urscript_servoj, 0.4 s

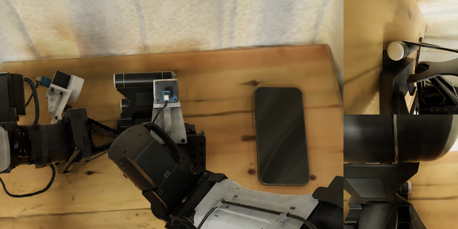R joints 47 108 48 13 36 32, 362 10 43, 81 0 -58, -1 -100 -1, 17. L joints 1 114 51 -7 63 -20, 345 87 30, 17 -89 -43, 6 -42 90, 0. Camera 55 23 807, 39 -2 -92, -6 -100 0
servoj([0.8151, 1.8859, 0.8448, 0.2296, 0.6317, 0.5636]) # right
rq_move(209) # right
servoj([0.0222, 1.9979, 0.8881, -0.1282, 1.1081, -0.3559]) # left
rq_move(255) # left

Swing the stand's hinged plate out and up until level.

servoj([0.8106, 1.7427, 1.1066, -0.5019, 0.4187, 0.7243]) # right
rq_move(226) # right
servoj([0.0236, 2.0090, 0.8865, -0.1583, 1.0475, -0.3447]) # left
